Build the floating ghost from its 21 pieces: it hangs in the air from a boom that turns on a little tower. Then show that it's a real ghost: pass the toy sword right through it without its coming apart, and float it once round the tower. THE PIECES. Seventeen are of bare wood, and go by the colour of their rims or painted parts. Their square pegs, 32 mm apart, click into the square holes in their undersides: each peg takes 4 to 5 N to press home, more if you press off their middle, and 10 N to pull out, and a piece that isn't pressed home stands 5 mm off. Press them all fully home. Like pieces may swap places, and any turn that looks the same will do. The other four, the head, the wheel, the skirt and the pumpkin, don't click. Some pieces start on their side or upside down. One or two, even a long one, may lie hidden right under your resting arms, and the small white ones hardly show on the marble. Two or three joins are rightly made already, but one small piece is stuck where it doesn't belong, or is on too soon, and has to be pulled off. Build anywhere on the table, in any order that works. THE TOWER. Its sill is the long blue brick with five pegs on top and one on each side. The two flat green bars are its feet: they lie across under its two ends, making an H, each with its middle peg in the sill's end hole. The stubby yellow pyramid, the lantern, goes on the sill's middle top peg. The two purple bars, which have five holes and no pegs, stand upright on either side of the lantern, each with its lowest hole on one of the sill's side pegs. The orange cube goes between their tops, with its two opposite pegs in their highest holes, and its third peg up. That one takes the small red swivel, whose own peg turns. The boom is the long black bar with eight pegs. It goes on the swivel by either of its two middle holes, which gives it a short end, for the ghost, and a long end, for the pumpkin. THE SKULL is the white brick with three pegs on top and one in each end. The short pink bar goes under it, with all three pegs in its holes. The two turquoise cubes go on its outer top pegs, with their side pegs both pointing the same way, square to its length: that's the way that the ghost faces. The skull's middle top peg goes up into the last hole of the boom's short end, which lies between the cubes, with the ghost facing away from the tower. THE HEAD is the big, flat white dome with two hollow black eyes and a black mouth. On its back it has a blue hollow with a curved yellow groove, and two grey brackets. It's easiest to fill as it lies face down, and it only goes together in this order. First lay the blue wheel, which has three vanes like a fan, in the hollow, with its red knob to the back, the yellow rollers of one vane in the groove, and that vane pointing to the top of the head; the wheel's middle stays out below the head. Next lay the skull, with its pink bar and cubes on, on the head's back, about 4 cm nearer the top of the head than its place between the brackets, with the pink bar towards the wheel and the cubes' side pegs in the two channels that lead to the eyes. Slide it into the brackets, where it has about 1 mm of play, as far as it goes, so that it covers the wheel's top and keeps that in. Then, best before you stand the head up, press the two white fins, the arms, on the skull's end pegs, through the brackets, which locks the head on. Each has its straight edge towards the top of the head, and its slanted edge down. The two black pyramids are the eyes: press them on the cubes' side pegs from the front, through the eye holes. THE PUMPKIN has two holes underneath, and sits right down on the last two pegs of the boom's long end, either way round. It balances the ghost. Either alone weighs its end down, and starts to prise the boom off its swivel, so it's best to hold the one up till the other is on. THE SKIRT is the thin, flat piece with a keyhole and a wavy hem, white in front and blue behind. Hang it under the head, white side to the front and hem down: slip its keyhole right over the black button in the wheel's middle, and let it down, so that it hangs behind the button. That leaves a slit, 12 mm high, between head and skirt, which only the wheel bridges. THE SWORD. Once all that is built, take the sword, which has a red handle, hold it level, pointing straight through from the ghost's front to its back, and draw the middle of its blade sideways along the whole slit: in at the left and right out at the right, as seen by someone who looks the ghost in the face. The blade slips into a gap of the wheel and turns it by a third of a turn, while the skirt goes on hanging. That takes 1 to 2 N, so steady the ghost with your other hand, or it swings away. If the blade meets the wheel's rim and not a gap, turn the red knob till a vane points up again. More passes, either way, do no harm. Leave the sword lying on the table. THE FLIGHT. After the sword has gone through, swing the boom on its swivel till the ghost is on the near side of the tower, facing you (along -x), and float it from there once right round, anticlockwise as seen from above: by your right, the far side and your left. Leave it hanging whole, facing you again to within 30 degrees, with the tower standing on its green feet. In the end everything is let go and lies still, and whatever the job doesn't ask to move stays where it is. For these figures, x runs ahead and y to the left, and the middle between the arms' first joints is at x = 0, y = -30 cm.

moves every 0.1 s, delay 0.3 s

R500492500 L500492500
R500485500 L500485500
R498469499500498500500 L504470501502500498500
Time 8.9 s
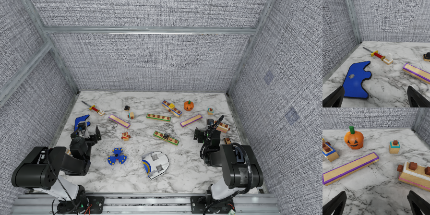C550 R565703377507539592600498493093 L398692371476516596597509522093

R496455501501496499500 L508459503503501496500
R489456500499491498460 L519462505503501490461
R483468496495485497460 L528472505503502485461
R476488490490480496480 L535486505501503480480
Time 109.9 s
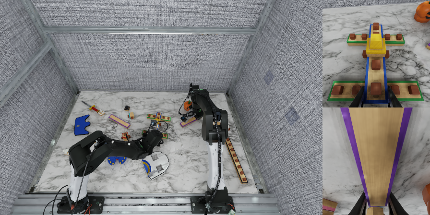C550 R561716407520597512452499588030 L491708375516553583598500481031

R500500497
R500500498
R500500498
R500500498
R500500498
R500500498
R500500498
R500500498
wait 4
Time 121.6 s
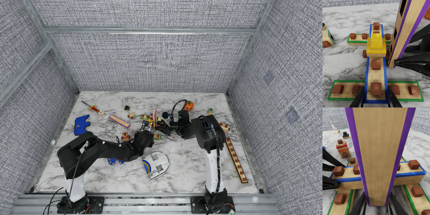C550 R492710386406525522524504597030 L480708373516553583598500482031

R497489503507498502490 L522511485495514500490
R497489504507498502490 L522511485495514500490
R497490504507498502490 L522511485495514500490
R497489504507498502490 L521511485495514500490
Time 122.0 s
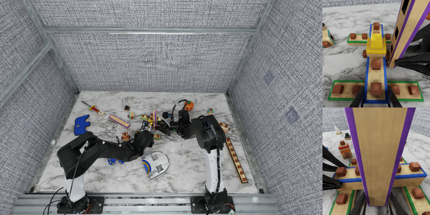C550 R492709386405524521522504597030 L480708373516553583598500481031

R497490504507498502490 L521511485494514499490
R497490504506498502490 L521511485494514499490
R497490504507498502490 L521511485494514499490
R497490504506498502490 L521511485494514499490
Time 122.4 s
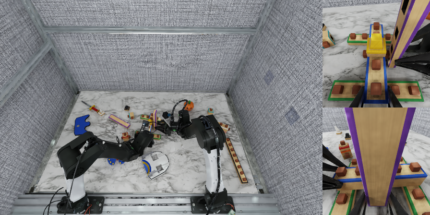C550 R492709385405524521522504597030 L481708373516553583598500481031

R497490504506498502490 L521511485494514499490
R497490504506498502490 L521511485494514499490
R496490504506498502490 L521511485494513499490
R496490504506498501490 L521511485494513499490
R496490504506499501490 L521511485494513499490
R496490504506499501490 L521511485494513499490
R496490504506499501490 L521511485494513499490
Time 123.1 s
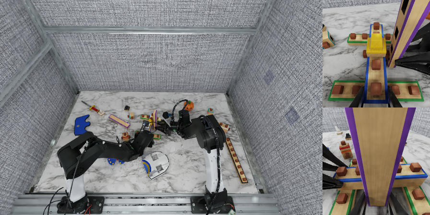C550 R492709385405523520521504598030 L481708373516553583598501481031

R496490504506499501490 L521511485494513499490
R496490504506499501490 L521512485494513499490
R496490504506499501490 L521511485494513499490
R496490504506499501490 L521511485494513499490
R499493502504499501490 L515508490496509499490
R502496501502500501490 L509505493497506499490
R502497500 L509505493497505499490
R503498499500501499490 L505502496499503500490
R504500497499502498490 L501501499499501500490
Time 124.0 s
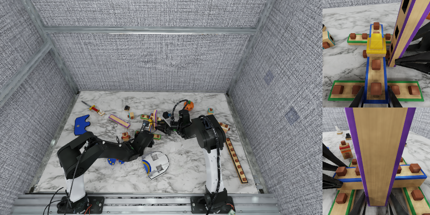C550 R492709386405523520521502598030 L481708373516553583598501481031

R504500497499503498490 L500500499500500500490
R503498496498507495490
R502496496498510493490
R502493496499512492490
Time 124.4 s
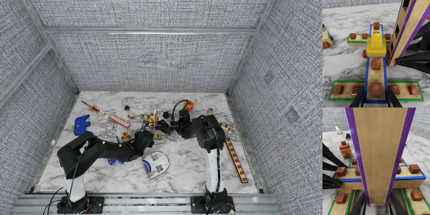C550 R493708386405523520521501598030 L481708373516553583598501481031

R501491498500513491490
R501491498500514490490
R501492498499513491490
R501494499500510493490
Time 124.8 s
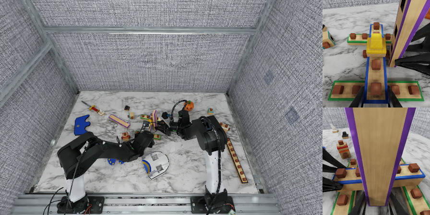C550 R492708385407527526527501596030 L481708373515553583598501481031

R504497499499507496490
R504497499500505497490
R504497499500504498490
R504497499500504498490
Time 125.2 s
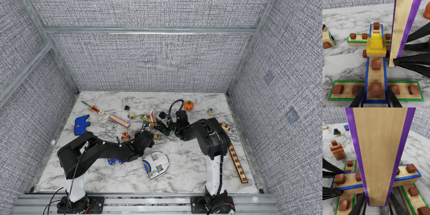C550 R491706385412533534535498594030 L481708373515553583598502481031

R504497499500504498490
R504497499500504498490
R504497499500504498490
R504497499500504498490
R504497499500503498490
R504497498
R504497498
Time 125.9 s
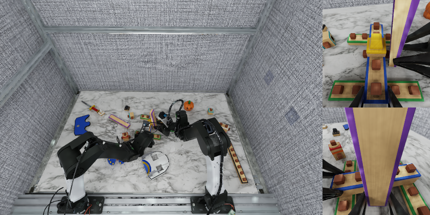C550 R491706385413534535536498593030 L481708373515553583598502481031

R504497498
R504497498
R504497498
R503498499
R502499500
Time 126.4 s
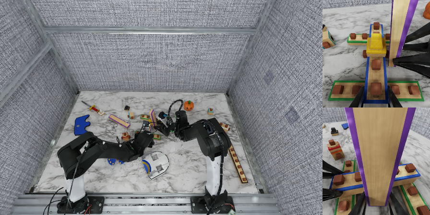C550 R492706385413535536537498593030 L481708373516553583598501481031

hold
hold
hold
hold
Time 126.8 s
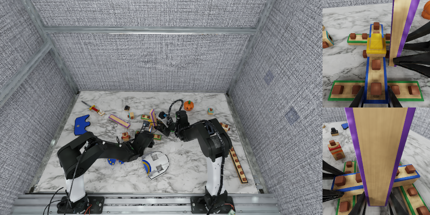C550 R492705384414535536538497593030 L481708373517553583598500480031

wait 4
R501500500 L500503499499501501490
R499499500 L500506498498502501490
R498499500 L500509496497503502490
R498499500 L501512495496504502490
R497500500 L501514494495505502490
R496500500 L502515493495505503490
R496502500 L502515493495505503490
R496504500 L502515493495504503490
R496505500 L501515493495504503490
